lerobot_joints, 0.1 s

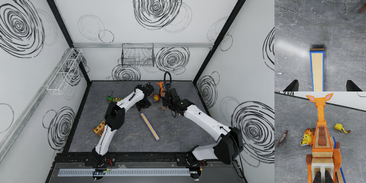R joints 31 81 67 -31 25 11, 369 -159 213, 76 -2 -65, 10 -98 16, 5. L joints -40 130 119 -77 0 -69, 345 11 93, 3 -4 -100, 47 -88 5, 64. Camera -126 65 886, 64 -1 -77, 0 -100 1
{"right_j1.pos": 31.0, "right_j2.pos": 80.8, "right_j3.pos": 66.7, "right_j4.pos": -31.1, "right_j5.pos": 24.8, "right_j6.pos": 11.3, "right_grip.pos": 6, "left_j1.pos": -40.1, "left_j2.pos": 129.7, "left_j3.pos": 119.4, "left_j4.pos": -77.1, "left_j5.pos": 0.4, "left_j6.pos": -68.8, "left_grip.pos": 70}

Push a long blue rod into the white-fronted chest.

{"right_j1.pos": 30.9, "right_j2.pos": 79.5, "right_j3.pos": 65.7, "right_j4.pos": -29.3, "right_j5.pos": 25.2, "right_j6.pos": 11.4, "right_grip.pos": 0, "left_j1.pos": -40.7, "left_j2.pos": 131.1, "left_j3.pos": 117.6, "left_j4.pos": -76.5, "left_j5.pos": 0.0, "left_j6.pos": -69.3, "left_grip.pos": 70}
